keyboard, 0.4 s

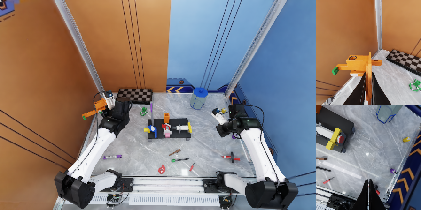R 359 692 389, -5 91 42, 89 -15 43, 3. L -286 565 465, -66 28 69, 75 18 64, 11. Camera 897, -1 77 64, 100 1 0

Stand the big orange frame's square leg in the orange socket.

L> d65 r73 w3 e10 j10 x11
